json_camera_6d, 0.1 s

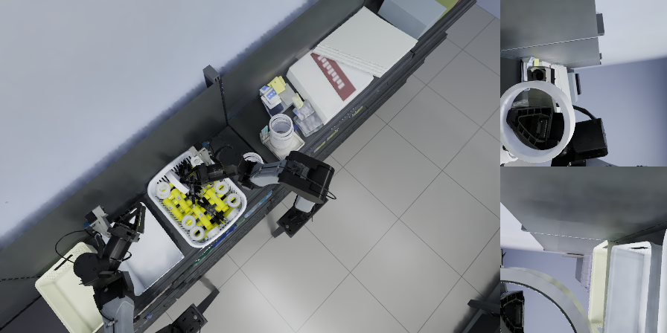R -220 47 925, -97 25 0, 3 14 99, 9. L -313 118 792, 39 -86 32, 15 -28 -95, 53. Camera 1083, 0 -30 -95
{"right": {"position": [-0.220, 0.047, 0.925], "rotation": [-0.246, -0.958, 0.149, 0.035, 0.145, 0.989], "gripper": 0.009}, "left": {"position": [-0.313, 0.118, 0.792], "rotation": [-0.909, -0.416, -0.018, 0.149, -0.285, -0.947], "gripper": 0.053}}

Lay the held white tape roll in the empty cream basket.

{"right": {"position": [-0.247, 0.062, 0.927], "rotation": [-0.230, -0.920, 0.318, 0.024, 0.321, 0.947], "gripper": 0.000}, "left": {"position": [-0.301, 0.117, 0.819], "rotation": [-0.908, -0.398, 0.131, 0.003, -0.319, -0.948], "gripper": 0.052}}
